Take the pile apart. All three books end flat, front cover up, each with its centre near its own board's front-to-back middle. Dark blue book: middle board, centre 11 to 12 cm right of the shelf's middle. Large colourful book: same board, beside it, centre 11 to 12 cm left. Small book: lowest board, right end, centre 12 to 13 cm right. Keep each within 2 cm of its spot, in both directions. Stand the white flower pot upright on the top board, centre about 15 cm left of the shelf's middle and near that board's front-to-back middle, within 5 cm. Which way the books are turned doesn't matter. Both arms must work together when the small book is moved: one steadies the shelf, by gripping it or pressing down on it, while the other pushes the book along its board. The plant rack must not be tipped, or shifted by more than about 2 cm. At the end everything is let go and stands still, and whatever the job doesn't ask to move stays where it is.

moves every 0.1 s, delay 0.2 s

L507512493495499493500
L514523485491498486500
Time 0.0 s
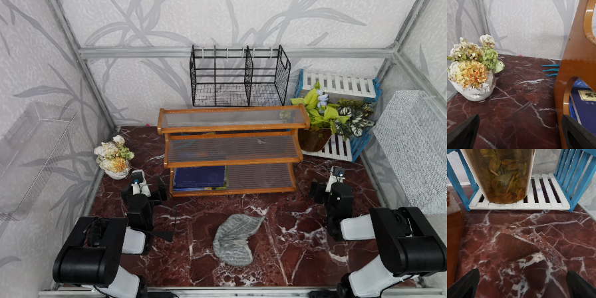C550 R592705380522541588597497477092 L428694376474519595596500527093

L512523486491498487500
L513517485489497484500
L513511486488496480500
L519505485488495476500
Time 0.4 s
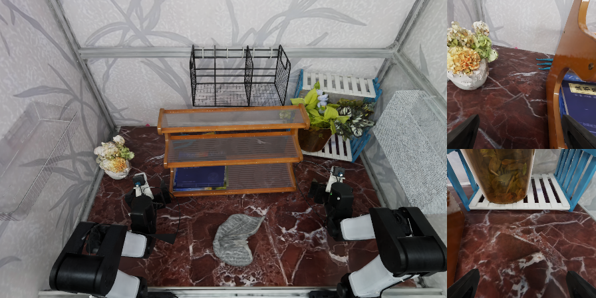C550 R592705380522541588597497477092 L432698373476527593596491527093

L521505487487494474500
L520512488484493473500
L519516488483492473500
L518516489483491473495
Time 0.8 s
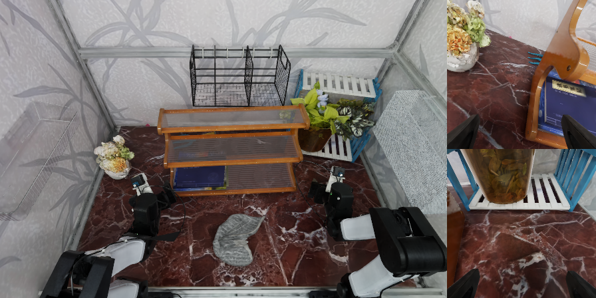C550 R592705380522541588597497477092 L439695370483536592592472528093

L519513491484490473495
L519512493484489474500
L520510494485489474500
L520512495484488475500
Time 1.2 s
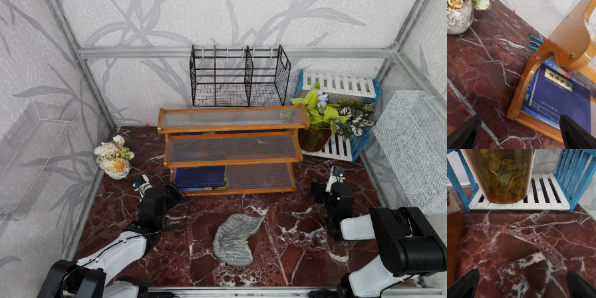C550 R592705380522541588597497477092 L445698368488552585579453539088

L520515496483488476500
L520517497483487477500
L519516498483486478500
L519516498483485479500
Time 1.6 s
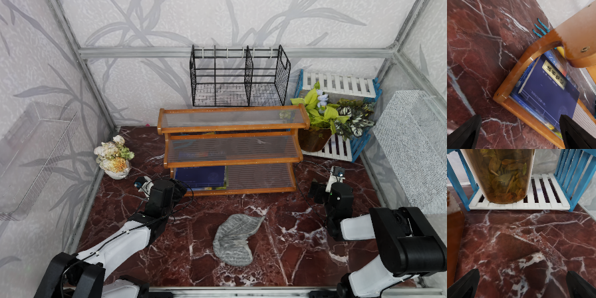C550 R592705380522541588597497477092 L451700369494564577561442553088

L519515499483485480500
L519516499482484482500
L518516498482484483500
L517517498481483484500
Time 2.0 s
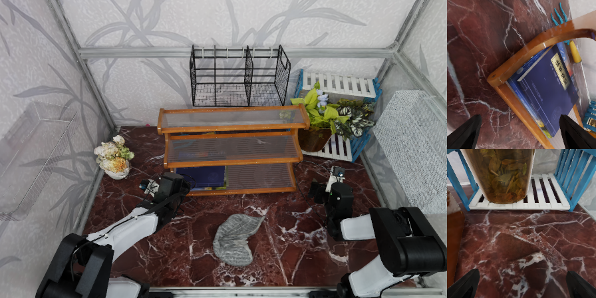C550 R592705380522541588597497477092 L457704370499575566541440569088

L517518497481482485500
L517518501481484488500
L516516503482486490500
L511513501486490494500
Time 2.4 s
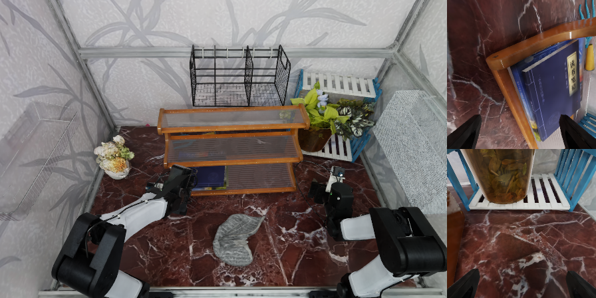C550 R592705380522541588597497477092 L464709372503585553517447583088

L505511501488494497500
L501510500490497499500
L500509503491498500500
L499509503492499501500
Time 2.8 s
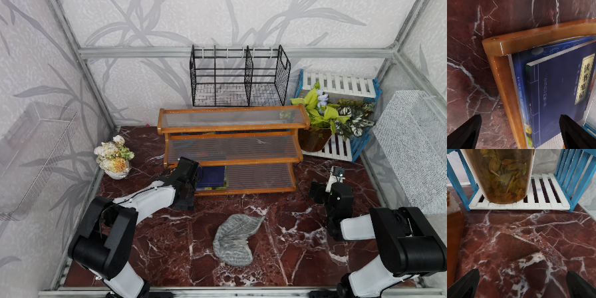C550 R592705380522541588597497477092 L467711375504589546508454588088

L497508503493499501500
L496508503493499501500
L496508503493499501500
L496507502494499502500
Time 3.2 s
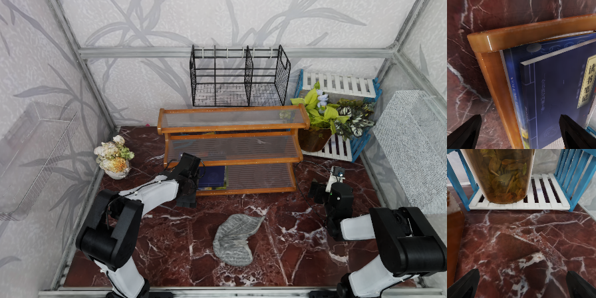C550 R592705380522541588597497477092 L468712378505590543507457590088

L496506499495499502500
L496505496495499502500
L496504496495499502500
L496504496495499502500
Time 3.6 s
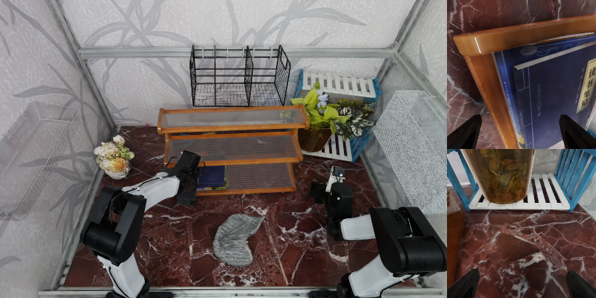C550 R592705380522541588597497477092 L468713380505591542507458591088

L496504496496499502500
L496504496496500501500
L497504496497500501500
L498502498
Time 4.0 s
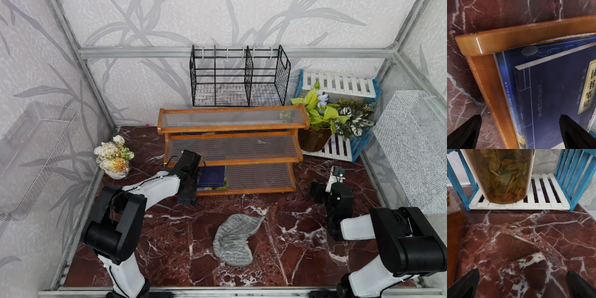C550 R592705380522541588597497477092 L468713379504592540507460591088

hold
hold
hold
hold
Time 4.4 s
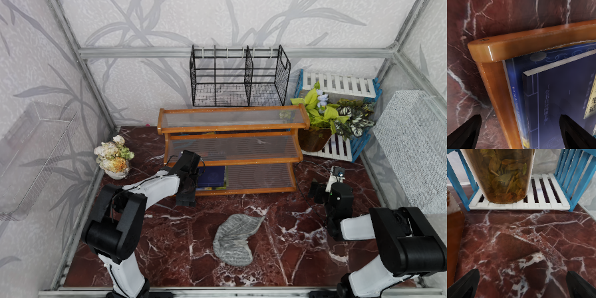C550 R592705380522541588597497477092 L467714378503593537507462592088

L501503509502500499500
L502507517503501499500
L501514514
L501518508502500500500
L500513502
L499513496499501501500
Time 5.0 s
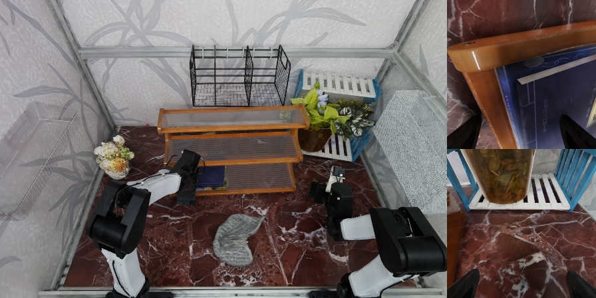C550 R592705380522541588597497477092 L467717381503592538506462592088

L501511489501499501484
L505509484504498500484
L506510475504498500484
L508511467501499501491
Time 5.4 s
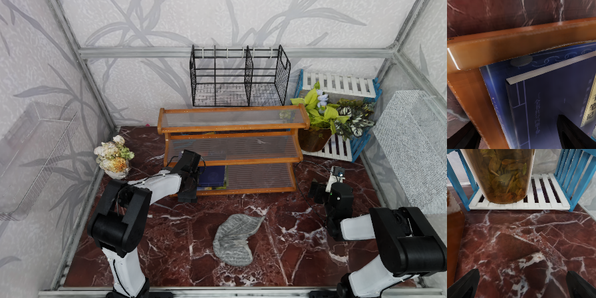C550 R592705380522541588597497477092 L467717383504590543505457590078

L507512462498499501493
L506512461495499501500
L504512461494498502500
L503512461494498502500
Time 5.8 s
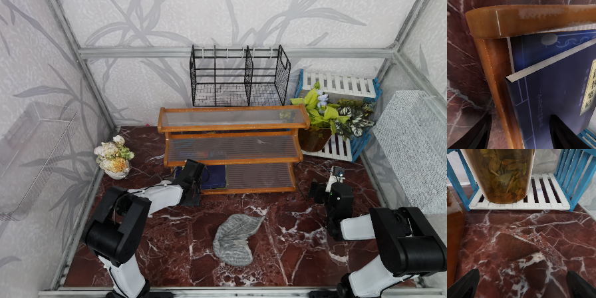C550 R592705380522541588597497477092 L471717377505587548504451587064

L502513459494498503500
L500512458494499503500
L499501468497500503500
L497490478501500503500
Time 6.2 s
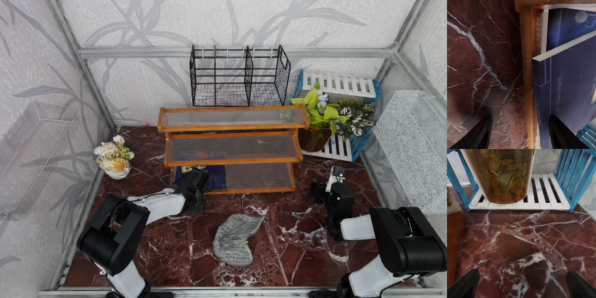C550 R592705380522541588597497477092 L474718370505588548503452588064

L496479491511500500494
L496470501520501498494
L493475502526502497493
L493478505529503497500
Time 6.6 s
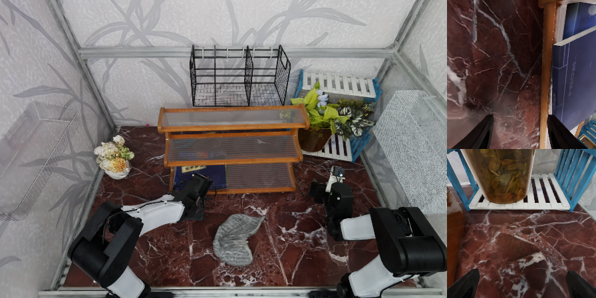C550 R592705380522541588597497477092 L474714364505586551505449586058

L493482505531504496495
L493481506533504495500
L495478506533504495495
L495475507533503494500
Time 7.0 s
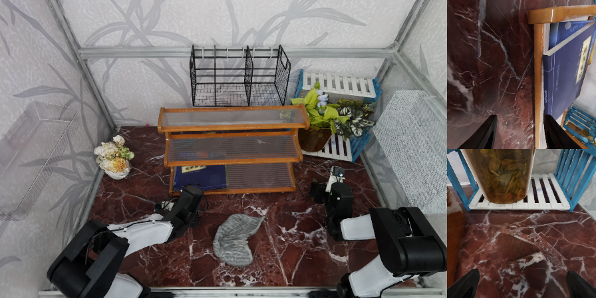C550 R592705380522541588597497477092 L470714362509575566506434575053

L495476507528502495500
L495480505523502496500
L495485503518501497500
L495487503513500498500
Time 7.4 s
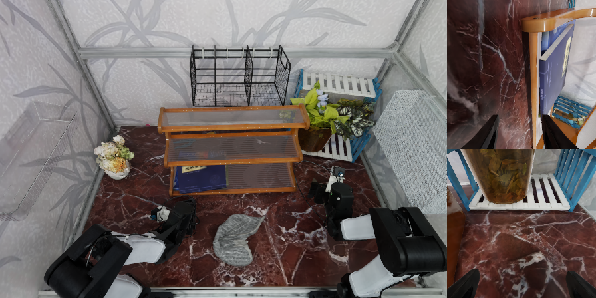C550 R592705380522541588597497477092 L468714360515557580507418557049

L495488502511500498500
L495490501510500498500
L493496498508500499500
L493499497506500500500
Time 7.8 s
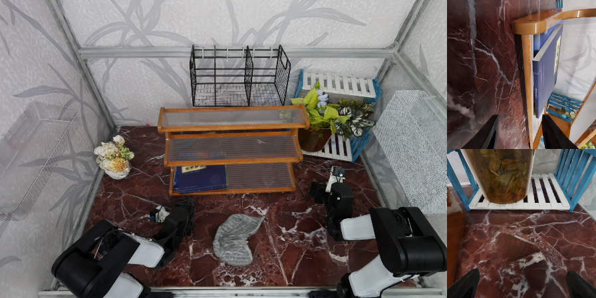C550 R592705380522541588597497477092 L467713361516551585507414551049

L494496497507500499500
L496494498507500499500
L497493498506500499500
L498491500506500499500
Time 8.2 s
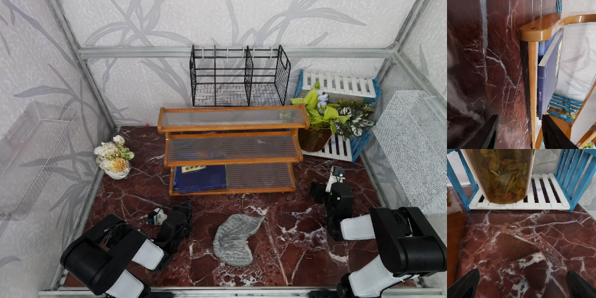C550 R592705380522541588597497477092 L465716360515550585508414550049

L498490500505500499500
L498492499504500499500
L497494499504500499500
L498494499504500499500
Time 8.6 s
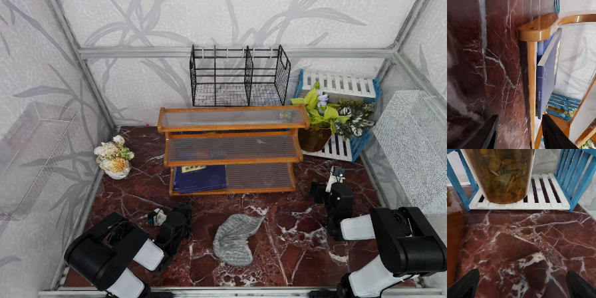C550 R592705380522541588597497477092 L465715360516549586507413548049

L499494501503500499500
L500496501
hold
hold
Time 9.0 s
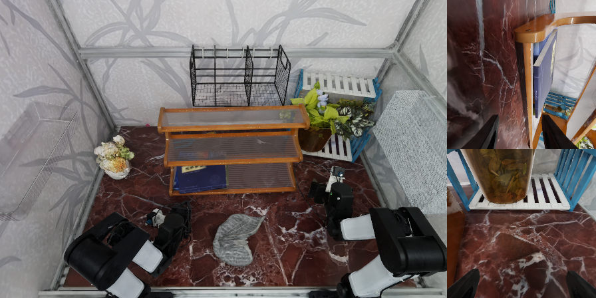C550 R592705380522541588597497477092 L465714359516546587507411546049

hold
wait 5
L497512493492499503500
L494524487484498506500
L496519487478497507505
